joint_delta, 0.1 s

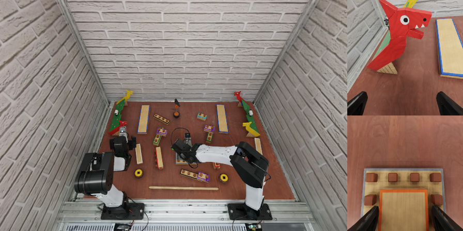R joints 54 111 67 -25 27 49, 303 -17 37, 54 -1 -84, 0 -100 1, 75. L joints 4 92 21 45 -13 7, 376 367 76, 86 28 -43, 21 -96 -20, 93. Camera -118 65 903, 63 0 -78, 0 -100 0

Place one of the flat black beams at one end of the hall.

R505482502489505503501
